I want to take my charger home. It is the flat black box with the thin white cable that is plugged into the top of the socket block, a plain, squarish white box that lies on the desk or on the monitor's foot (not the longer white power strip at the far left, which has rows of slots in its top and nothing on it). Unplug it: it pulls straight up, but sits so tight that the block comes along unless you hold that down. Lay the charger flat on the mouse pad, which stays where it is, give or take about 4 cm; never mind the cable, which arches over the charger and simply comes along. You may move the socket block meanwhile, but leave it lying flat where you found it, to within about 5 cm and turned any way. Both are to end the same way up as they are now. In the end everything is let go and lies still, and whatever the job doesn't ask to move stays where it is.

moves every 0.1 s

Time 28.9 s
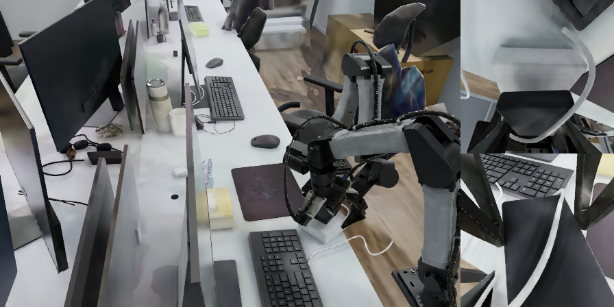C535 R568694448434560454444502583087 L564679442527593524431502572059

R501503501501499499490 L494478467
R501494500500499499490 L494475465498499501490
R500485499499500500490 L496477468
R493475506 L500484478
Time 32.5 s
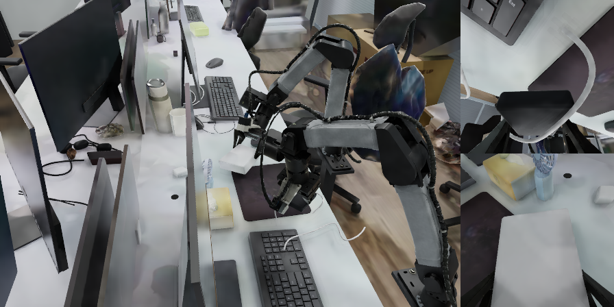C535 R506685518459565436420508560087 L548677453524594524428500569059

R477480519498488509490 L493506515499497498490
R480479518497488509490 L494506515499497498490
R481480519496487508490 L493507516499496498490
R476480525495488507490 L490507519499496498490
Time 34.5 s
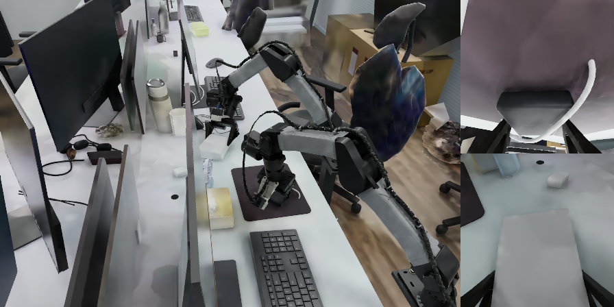C535 R483694547471562427408503539087 L537692474523594525424501565059

R502502501 L501514501
R502503501 L501514500
R503505501 L501513500
R503505501 L501513500
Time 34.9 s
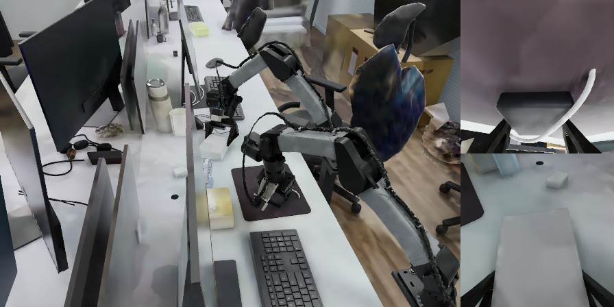C535 R483694547471561426408503539087 L537693474522594526424500565059

R503506501 L501513500
R504506501500499499514 L501512500498498498522
R504505501500499499508 L501512500498498498522
R504505501500499498507 L501512500498498498520
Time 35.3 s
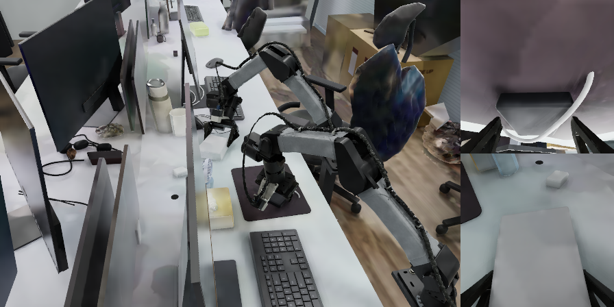C535 R483695547470561426408502539092 L537693474522594526424500565079

R505503501 L502512499498498498500
R504499501 L502512499498498498500
R503496501 L502511499
R502496501 L502509499
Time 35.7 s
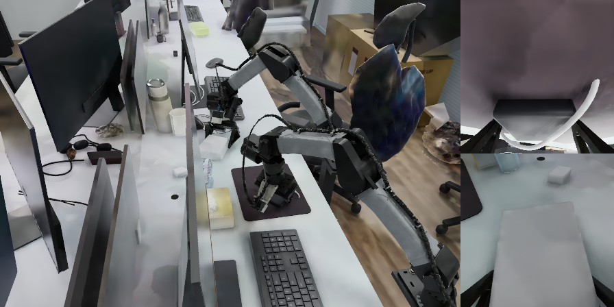C535 R484696547472561426408503538093 L537695475523594525424501564080

R501496500 L502506499
R500497500 L502505499
R499497500 L502505499
R498497500 L502505499
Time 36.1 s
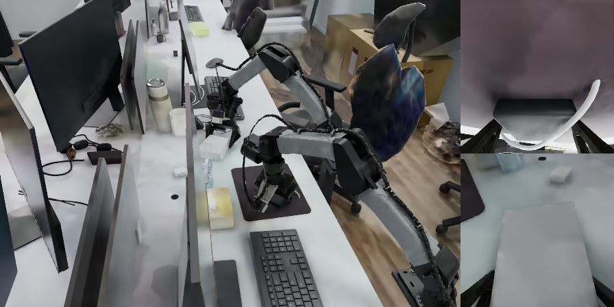C535 R484696547472561426408504538093 L537695475523594525423501564080

R498497500 L502505499
R498497500 L502505499
R498498500 L502505499
R498498500 L502505499
R498498500 L502505499
R498499500 L502505499
R498499500 L502505499
R498499500 L502505499
L501505499
L501505499
L502505499
R502492509 L502499499
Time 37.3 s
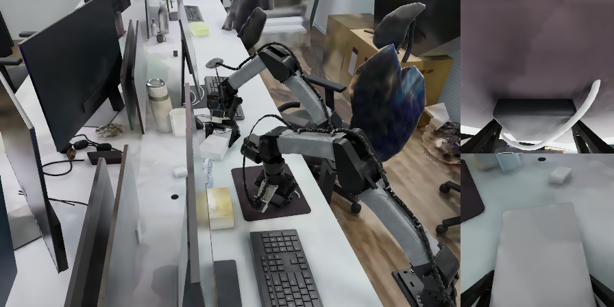C535 R484696547472561426408504538093 L537695475523594525423501564080

R505485518 L502493499
R508466523 L503479497
R513451525 L505465495
R514461515 L506460492
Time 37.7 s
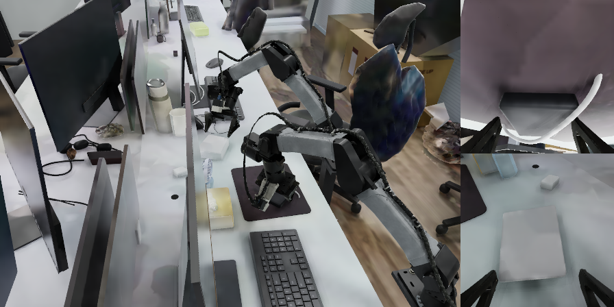C535 R483686555469561427408500539093 L537693474524594524423504564080

R514475503499498497500 L506460491
R513489495499498497500 L506461491
R510496495499498497500 L504458493503501503500
R508497496 L503457494503501504500
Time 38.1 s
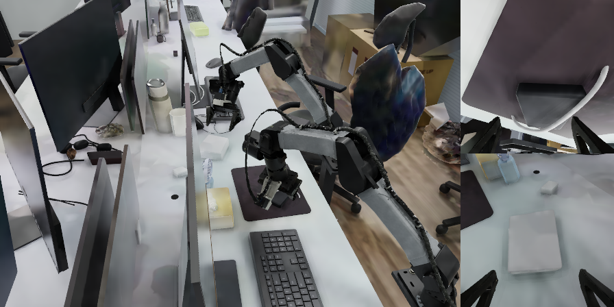C535 R485683556470561427408501539093 L539690472526594522423507563080

R508497496 L502459494503501504500
R506497497 L502463494503501503500
R504497498 L503464494503501503500
R502498499 L503464494503501503500
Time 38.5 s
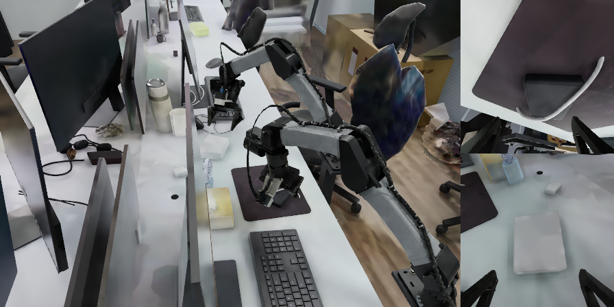C535 R486682556472561426408503538093 L540687472526594522423507563080

L501466494503501504500
L500468496503501504500
L500470497503501504500
L499471497504501504500
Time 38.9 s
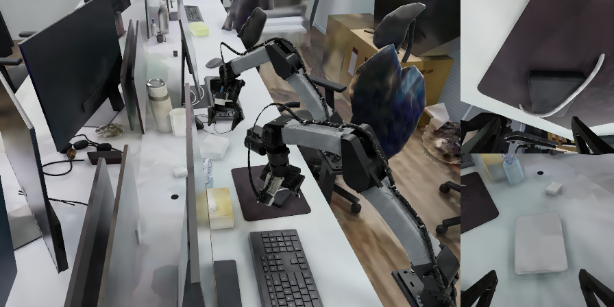C535 R487682555472561426407503538093 L541685471526594522423507563080

L499472497504501504500
L499472498504501504500
L498473499504501504500
L498481500503501503500
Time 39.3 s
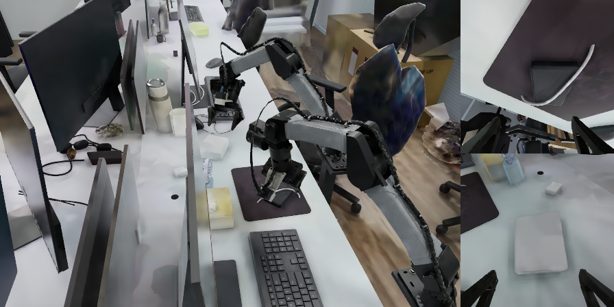C535 R487682555472561426407503538093 L541680471525594524423504564080

L499491499
hold
hold
hold
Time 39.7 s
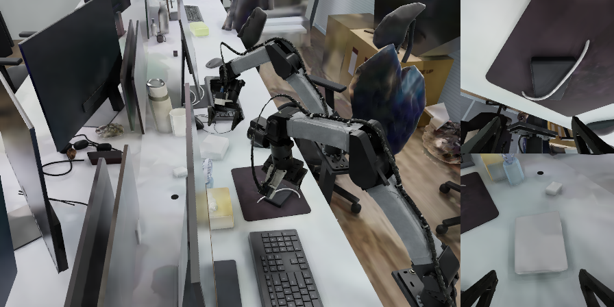C535 R487682555472561426407503538093 L541678470524594524424502564080

hold
hold
hold
hold
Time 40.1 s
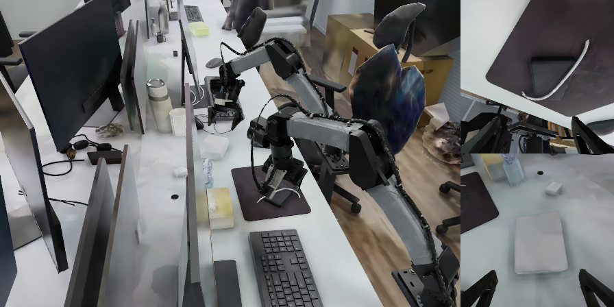C535 R487682555472561426407503538093 L541678470524594524424502565080

hold
hold
hold
hold
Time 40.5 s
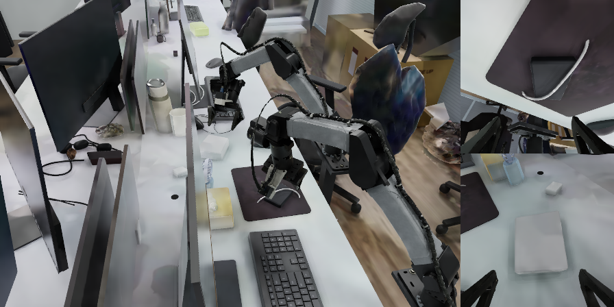C535 R487682555472561426407503538093 L541678470524594524424502565080

hold
hold
hold
hold
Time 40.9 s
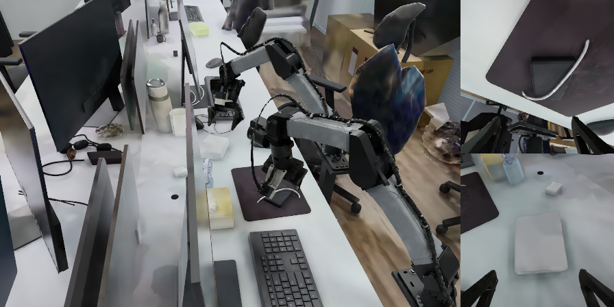C535 R487682555472561426407503538093 L541678470524594524424502565080

done
